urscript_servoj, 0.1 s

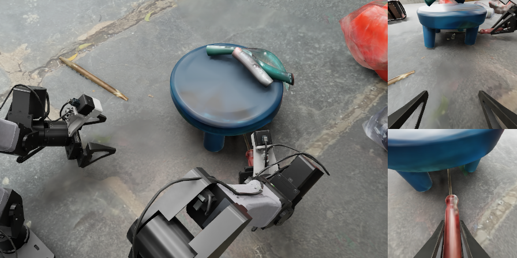R joints -7 113 62 -6 -37 -44, 449 -121 33, 52 55 -66, 74 -67 2, 26. L joints 31 81 16 21 51 37, 289 198 48, 78 -43 -46, -48 -88 0, 92. Camera 13 -320 856, 43 38 -82, 66 -75 0
servoj([-0.1288, 1.9679, 1.0865, -0.0981, -0.6495, -0.7764]) # right
rq_move(183) # right
servoj([0.5444, 1.4168, 0.2765, 0.3614, 0.8843, 0.6521]) # left
rq_move(0) # left

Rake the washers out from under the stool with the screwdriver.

servoj([-0.1480, 2.0542, 1.1784, -0.3095, -0.6984, -0.9207]) # right
rq_move(255) # right
